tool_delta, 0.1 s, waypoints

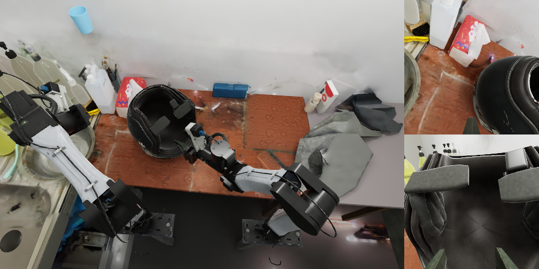R -72 699 387, -79 9 61, 62 8 78, 50. L -358 582 399, 11 68 73, 90 -38 23, 0. Camera 890, 0 87 50, 100 0 0

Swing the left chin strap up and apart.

R475515538497497499500 L500500500501500501500
